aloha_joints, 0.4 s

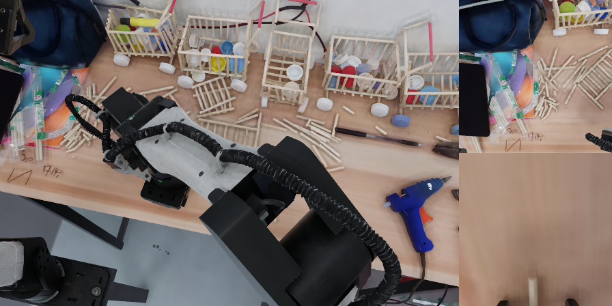R joints 56 112 73 -52 0 -29, 195 55 13, 0 -1 -100, 100 -10 0, 35. L joints 13 77 97 -84 5 12, 274 279 293, 44 1 -90, 0 -100 -1, 94. Camera 20 -75 683, 36 7 -93, 20 -98 0
[0.228, 1.352, 1.701, -1.469, 0.093, 0.210, 1.00, 0.971, 1.949, 1.279, -0.909, 0.001, -0.500, 0.37]

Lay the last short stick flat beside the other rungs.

[0.228, 1.352, 1.701, -1.469, 0.093, 0.210, 1.00, 0.977, 1.951, 1.278, -0.905, 0.002, -0.504, 0.00]
